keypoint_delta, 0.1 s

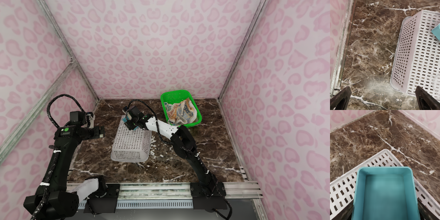R -241 767 521, -56 69 46, 64 0 77, 75. L -411 684 376, -8 88 47, 99 1 16, 96. Camera 904, 0 78 63, 100 0 0

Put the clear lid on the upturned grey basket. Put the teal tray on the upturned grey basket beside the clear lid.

R504511499506504502499504493 L500500500505500500496501499
